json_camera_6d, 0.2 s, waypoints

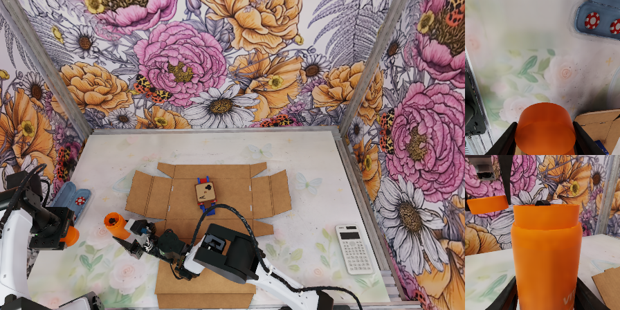R -342 233 838, -92 -37 12, 37 -73 58, 53. L -458 222 746, -5 51 86, -1 -86 51, 54. Camera 897, 0 -63 -77
{"right": {"position": [-0.342, 0.233, 0.838], "rotation": [0.126, -0.578, -0.806, 0.369, -0.726, 0.579], "gripper": 0.053}, "left": {"position": [-0.458, 0.222, 0.746], "rotation": [-0.999, -0.018, -0.047, -0.008, -0.861, 0.508], "gripper": 0.054}}

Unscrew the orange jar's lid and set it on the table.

{"right": {"position": [-0.342, 0.232, 0.838], "rotation": [0.127, -0.578, -0.806, 0.369, -0.726, 0.579], "gripper": 0.012}, "left": {"position": [-0.471, 0.240, 0.773], "rotation": [-0.999, -0.041, -0.030, 0.019, -0.849, 0.528], "gripper": 0.046}}
